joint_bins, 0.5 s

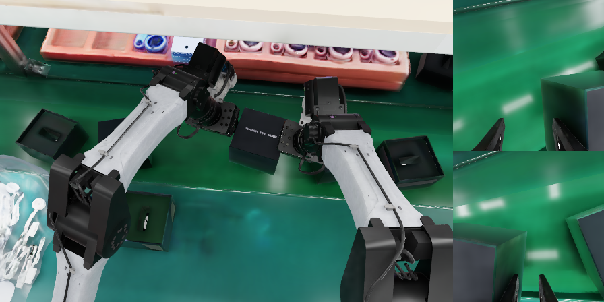R joints 7 113 87 -40 -7 19, 461 -155 85, 38 17 -91, -14 -96 -24, 23. L joints -21 136 123 -55 13 -6, 504 -1 82, 26 -34 -90, -33 -91 25, 52. Camera 85 -41 769, 45 4 -89, 9 -100 0

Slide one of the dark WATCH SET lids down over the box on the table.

133 120 124 121 128 132 62 129 108 105 133 129 128 141
